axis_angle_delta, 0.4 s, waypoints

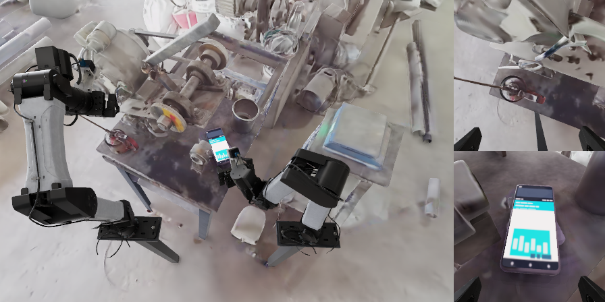R 245 -33 49, 78 44 -45, 46 -89 -7, 95. L 278 354 324, 50 1 -86, -1 -100 -2, 95. Camera -194 -44 892, 51 2 -86, 3 -100 -1

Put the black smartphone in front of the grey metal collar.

right position: 3.2 2.0 -2.7; rotation: 0.01 0.45 -0.89 3.9
